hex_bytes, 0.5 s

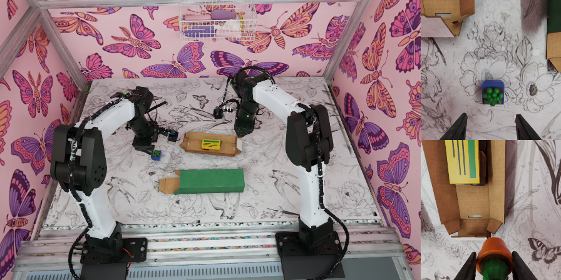R 113 794 556, -11 99 0, 14 2 99, 36. L -210 798 490, 14 99 0, -11 2 -99, 52. Camera 877, 0 84 54, 100 0 0

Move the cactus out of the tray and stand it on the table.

5BE9727B680180B7FDB9DA1F66E81F83B82C8046E9
